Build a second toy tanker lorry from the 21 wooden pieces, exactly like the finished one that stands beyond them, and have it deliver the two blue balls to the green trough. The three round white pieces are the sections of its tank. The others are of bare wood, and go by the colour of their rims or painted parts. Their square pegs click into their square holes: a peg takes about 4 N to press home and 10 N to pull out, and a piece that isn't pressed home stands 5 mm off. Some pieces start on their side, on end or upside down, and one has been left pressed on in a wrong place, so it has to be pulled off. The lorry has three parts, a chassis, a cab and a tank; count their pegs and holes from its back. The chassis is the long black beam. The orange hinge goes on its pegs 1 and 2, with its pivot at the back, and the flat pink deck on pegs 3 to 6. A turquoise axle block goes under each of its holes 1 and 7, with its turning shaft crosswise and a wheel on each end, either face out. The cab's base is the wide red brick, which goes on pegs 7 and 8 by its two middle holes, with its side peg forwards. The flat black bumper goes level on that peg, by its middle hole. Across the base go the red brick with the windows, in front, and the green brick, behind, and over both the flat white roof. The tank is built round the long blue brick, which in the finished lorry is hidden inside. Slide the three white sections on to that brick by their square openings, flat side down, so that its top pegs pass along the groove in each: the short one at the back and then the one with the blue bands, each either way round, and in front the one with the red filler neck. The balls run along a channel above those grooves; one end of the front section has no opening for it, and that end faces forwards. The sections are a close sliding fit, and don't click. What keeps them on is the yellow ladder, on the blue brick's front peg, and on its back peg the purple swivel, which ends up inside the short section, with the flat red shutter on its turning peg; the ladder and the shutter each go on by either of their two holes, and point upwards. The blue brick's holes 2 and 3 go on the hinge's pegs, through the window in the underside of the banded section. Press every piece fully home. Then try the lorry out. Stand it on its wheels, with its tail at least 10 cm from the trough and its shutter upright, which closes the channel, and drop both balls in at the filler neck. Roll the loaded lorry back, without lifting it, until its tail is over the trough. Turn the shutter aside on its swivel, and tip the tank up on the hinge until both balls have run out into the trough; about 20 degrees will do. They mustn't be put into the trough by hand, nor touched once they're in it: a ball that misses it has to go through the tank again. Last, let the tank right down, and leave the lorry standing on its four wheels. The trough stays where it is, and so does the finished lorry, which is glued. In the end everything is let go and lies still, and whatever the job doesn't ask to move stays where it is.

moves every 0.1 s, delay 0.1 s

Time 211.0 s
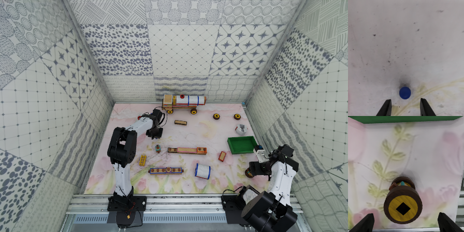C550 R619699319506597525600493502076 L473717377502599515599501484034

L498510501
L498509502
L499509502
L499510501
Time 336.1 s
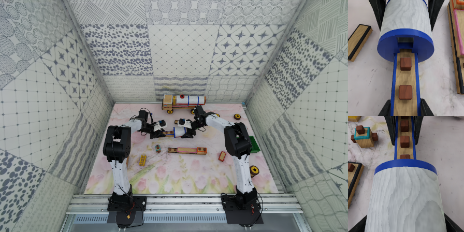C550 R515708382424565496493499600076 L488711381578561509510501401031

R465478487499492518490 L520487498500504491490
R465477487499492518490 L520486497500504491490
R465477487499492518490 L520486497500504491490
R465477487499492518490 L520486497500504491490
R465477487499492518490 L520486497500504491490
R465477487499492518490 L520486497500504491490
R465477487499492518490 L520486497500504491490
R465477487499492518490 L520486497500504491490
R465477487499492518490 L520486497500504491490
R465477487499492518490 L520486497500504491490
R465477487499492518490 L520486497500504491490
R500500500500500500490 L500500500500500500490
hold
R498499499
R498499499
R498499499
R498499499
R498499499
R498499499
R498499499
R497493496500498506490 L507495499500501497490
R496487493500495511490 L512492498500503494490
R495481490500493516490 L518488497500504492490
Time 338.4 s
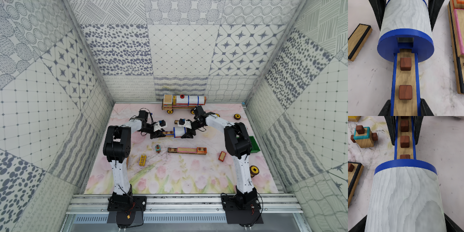C550 R515709382424565496493499600076 L488711381578562509510501401031

R493475488500491520490 L523483497500505489490
R486474488501490518490 L521483498501505489490
R478473489502489516490 L518483500502505489490
R474473488502487516490 L516483500503505489490
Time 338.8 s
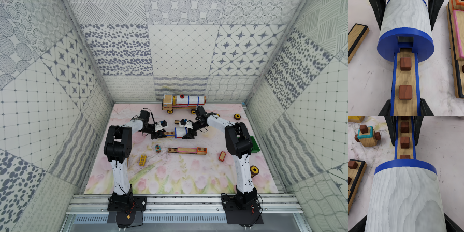C550 R517709381422563494493501600076 L490711380578562508510499401031

R470472488502486518490 L516483500503505489490
R466473488502488520490 L515483501503505489490
R462473488503490522490 L515484501503505490490
R458474488503491520490 L515484501504505490490
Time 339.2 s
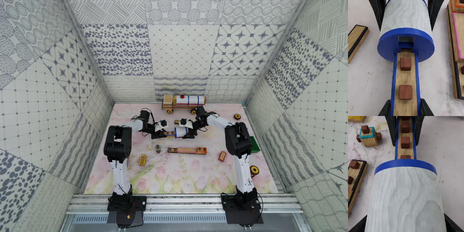C550 R517708382423563493493502600076 L490711380578562508511499401031

R455474488503492519490 L516485500503505490490
R454473487502493517490 L517484499503505489490
R456473487502492517490 L519484498502505489490
R459474487501493516490 L519484498501505490490
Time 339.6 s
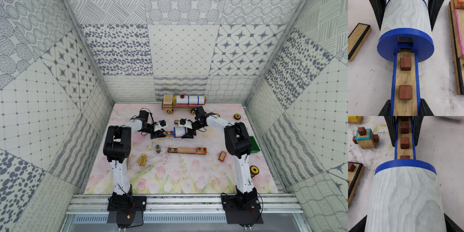C550 R515709382422562495493499600076 L488711381578562509511501401031

R462475487500493515490 L519485498500505490490
R462476486500491514490 L520485497500505490490
R462476485500490512490 L521485498500505490490
R463475485500488514490 L521485498500505490490
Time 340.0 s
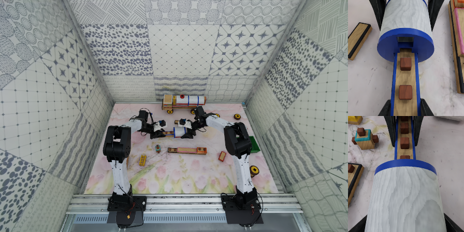C550 R515709382422562495493500600076 L488711381578562509511501401031

R464475484501487515490 L521485498501504490490
R464475485501489518490 L520485499501505490490
R464474486501491520490 L520486499502505491490
R464475486501491520490 L520486499502505491490
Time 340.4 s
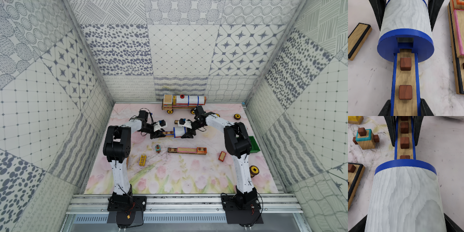C550 R515709382422563494493500600076 L488711381578562509511500401031

R464474485501490519490 L520485498501505490490
R465473485501490519490 L521485498501505490490
R465472485500490518490 L521484498501505489490
R465472485500490518490 L521484498501505489490
